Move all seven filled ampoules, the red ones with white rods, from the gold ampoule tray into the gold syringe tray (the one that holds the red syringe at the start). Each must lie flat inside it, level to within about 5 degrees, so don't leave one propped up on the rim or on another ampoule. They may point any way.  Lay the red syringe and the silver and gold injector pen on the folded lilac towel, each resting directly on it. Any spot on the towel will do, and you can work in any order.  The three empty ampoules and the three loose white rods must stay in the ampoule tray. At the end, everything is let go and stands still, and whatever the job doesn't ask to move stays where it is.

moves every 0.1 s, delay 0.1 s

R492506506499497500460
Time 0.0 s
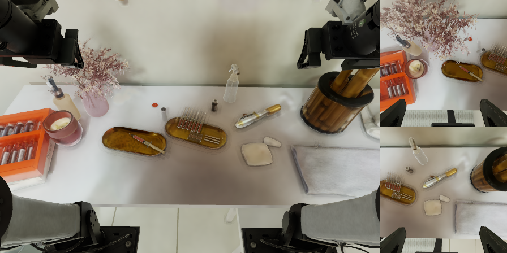C552 R566565342499589546600503497092 L429568340501590544600498501093

R484511512499493500460
R469522522498488500460
R457531528496484500471
R446539528495481499483
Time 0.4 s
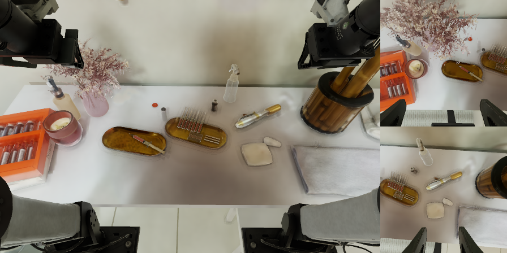C552 R557570348493589545600503509028 L429568340501590544600498501093

R441542527496480498500
R437543522497481498500
R436544518498482497500
R435545513498483497500
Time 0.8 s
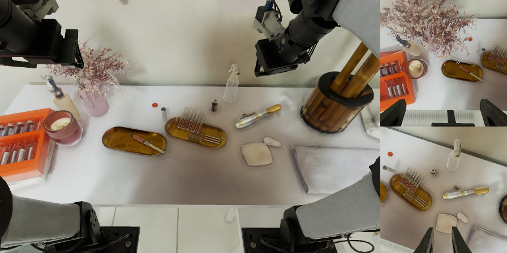C552 R535583357484590541594501534024 L429568340501590544600498501093

R435546509499484496500
R435546504500485496500
R435546500501485496500
R436545494502486497500
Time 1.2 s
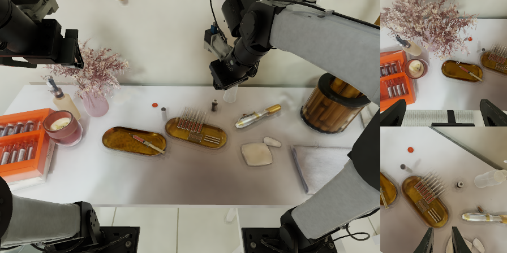C552 R512598359478590538584498554024 L429568340501590544600498501093

R436545491503486497500
R436543484504486498500
R435542481505486498500
R438539475505487499500
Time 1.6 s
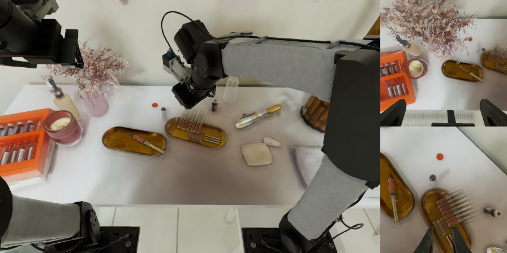C552 R488611355470587539571493570024 L429568340501590544600498501093

R440538473505488500500
R450535473505490500500
R458533475504492500500
R472531481502496498500
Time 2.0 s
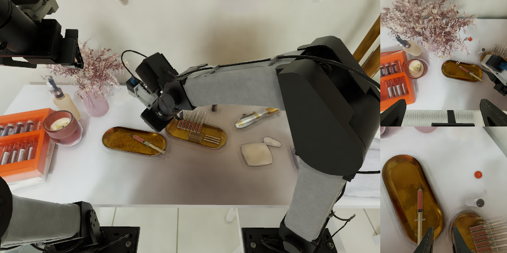C552 R470620348462583540560489579024 L429568340501590544600498501093

R482529486500498497500
R491525494
R496521498
R499515500
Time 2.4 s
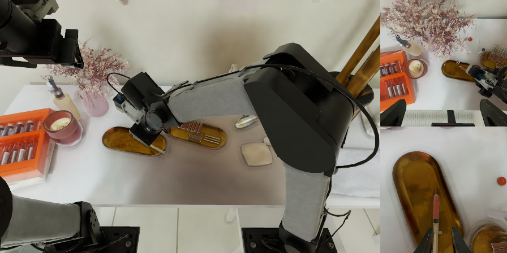C552 R463628344462584539556488582024 L429568340501590544600498501093

R500510498
R500507498
R499506498
R499506498
R499506498
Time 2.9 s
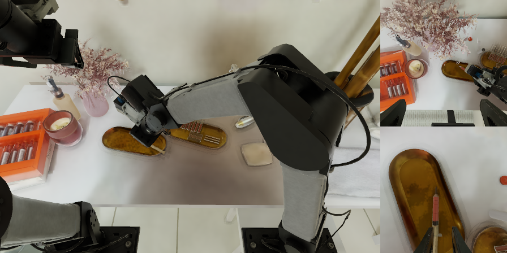C552 R463629344462584540557487581024 L429568340501590544600498501093

R500506498
R501504499
hold
hold
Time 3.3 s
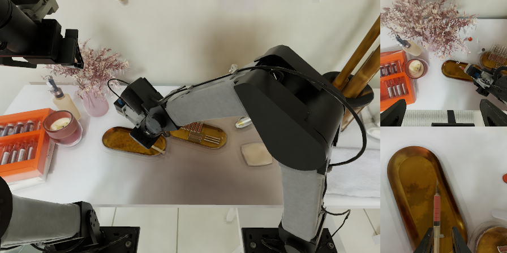C552 R463631343463584539557487581024 L429568340501590544600498501093

hold
R497503501500498500500
R494507501500497500500
R492512501500495500500
R491513500501494500500
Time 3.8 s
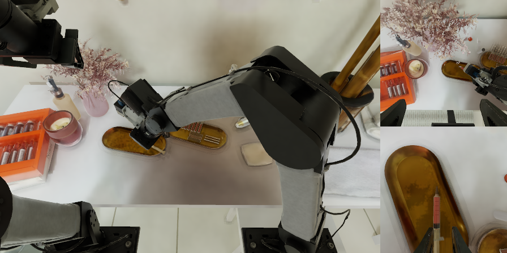C552 R462633344463584539558487581024 L429568340501590544600498501093

R493512499500494499500
R496513497499494498500
R498512496498495498500
R498509497499495499500
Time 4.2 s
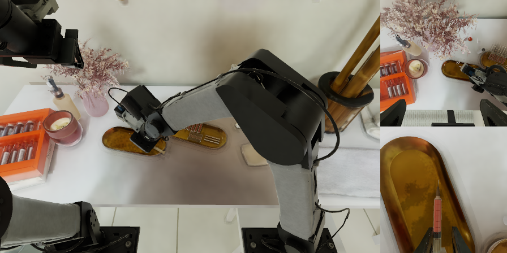C552 R462638344464585539556486582024 L429568340501590544600498501093

R498507497499496499500
R498505497499496499500
R498503497499496499500
R498501497499496500500
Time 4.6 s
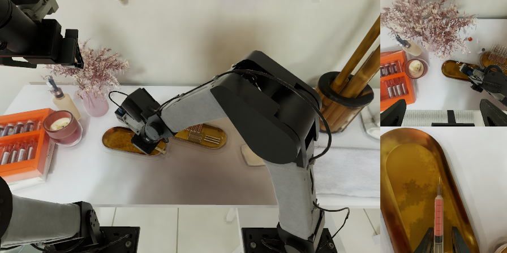C552 R462640344465586538555486582024 L429568340501590544600498501093

R497500497499496500500
R497500497499496500500
R497500497499496500500
R498500497499497500500
